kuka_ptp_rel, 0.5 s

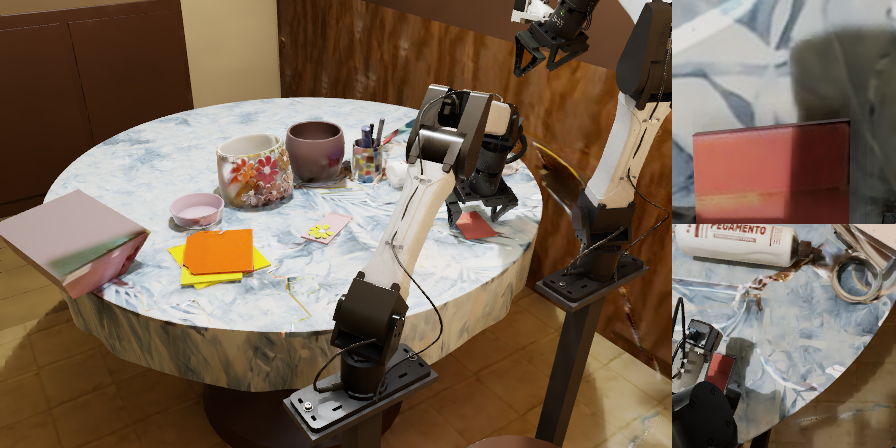R joints -25 81 100 -86 -12 -23, 273 -338 306, 44 3 -90, 1 -100 -2, 92. L joints -64 143 122 -58 -9 -43, 260 -207 17, 23 -9 -97, -34 -94 1, 92. Camera -490 607 638, 73 -46 -51, -54 -84 0

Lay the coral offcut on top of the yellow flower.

L: PTP_REL {A1 -0.07, A2 0.05, A3 0.18, A4 -0.18, A5 -0.05, A6 -0.05}
